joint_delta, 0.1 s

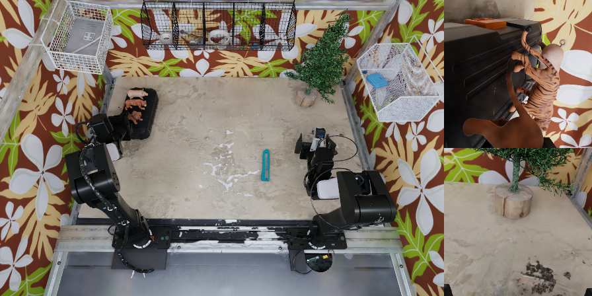R joints 2 85 11 62 12 -3, 355 -325 112, 96 -18 -22, -16 -98 10, 91. L joints 22 98 43 28 23 -85, 444 405 114, 90 -7 -42, 43 4 90, 29. Camera -170 25 980, 48 0 -88, 0 -100 0

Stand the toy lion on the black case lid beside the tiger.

L495538491588508491482
